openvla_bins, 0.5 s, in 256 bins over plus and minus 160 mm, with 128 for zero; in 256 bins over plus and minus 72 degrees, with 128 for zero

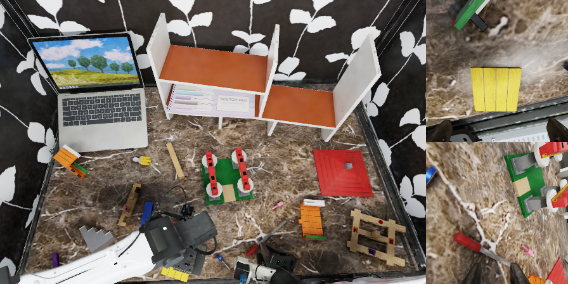R 131 290 687, -29 -28 92, 26 -94 -20, 31. L -90 295 678, 0 48 88, 97 23 -12, 96. Camera 818, 1 -49 -87

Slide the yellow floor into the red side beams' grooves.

128 128 128 128 128 128 82 126 135 139 128 128 129 254
